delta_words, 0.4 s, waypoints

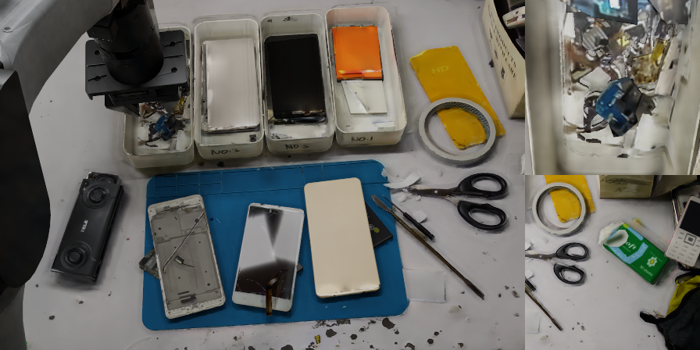R 286 382 272, 1 87 48, 100 0 -1, 93. L -149 622 429, 0 100 8, 99 -1 10, 35. Camera 704, -4 88 48, 100 4 0

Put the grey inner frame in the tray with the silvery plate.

R right 0 L right 33 down 10 near 145 tipaway 2 ccw 7 tipleft 1 open 48
